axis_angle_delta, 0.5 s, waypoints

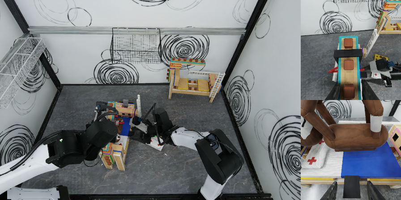R 292 21 127, 14 89 -44, 99 -15 2, 44. L 237 101 319, 86 -11 -49, -13 -99 0, 32. Camera -131 -49 897, 64 -2 -77, -1 -100 1

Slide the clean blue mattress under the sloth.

right position: -0.1 -0.1 -0.2; rotation: -0.61 0.59 -0.53 0.8; gripper: 4.4
left position: 0.4 -0.2 -1.2; rotation: 0.12 0.99 -0.06 7.1; gripper: 0.0
